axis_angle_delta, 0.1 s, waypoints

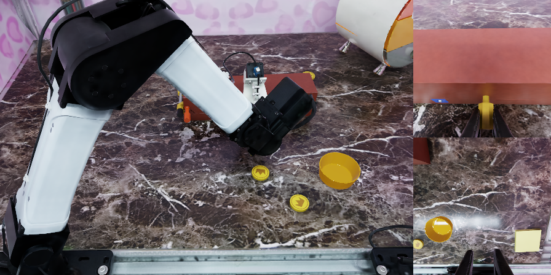R 252 -318 196, 19 -1 -98, -1 -100 1, 20. L 335 -38 39, 87 3 -49, 4 -100 1, 15. Camera -219 45 540, 70 1 -72, 0 -100 -2

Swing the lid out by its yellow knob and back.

right rotation: -0.06 -1.00 0.02 0.3; gripper: 1.9
left position: 0.5 0.4 1.8; rotation: 0.58 0.81 0.05 1.3; gripper: 0.8
